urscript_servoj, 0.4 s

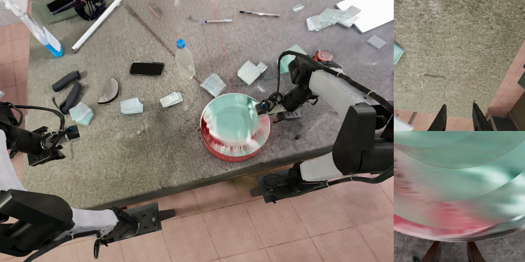R joints -12 89 56 -62 -18 -101, 239 -297 67, -1 31 -95, 100 -1 -2, 29. L joints 27 96 91 -86 2 105, 266 430 179, 1 -2 -100, -98 -20 0, 29. Camera -1 -12 776, 35 0 -94, -23 -97 -9
servoj([-0.2040, 1.5561, 0.9758, -1.0792, -0.3064, -1.7707]) # right
rq_move(174) # right
servoj([0.4665, 1.6733, 1.5827, -1.4930, 0.0273, 1.8394]) # left
rq_move(175) # left

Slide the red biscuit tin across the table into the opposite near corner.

servoj([-0.1923, 1.5786, 0.9620, -1.0511, -0.3362, -1.7589]) # right
rq_move(177) # right
servoj([0.4859, 1.6802, 1.6040, -1.5064, 0.0061, 1.8842]) # left
rq_move(178) # left
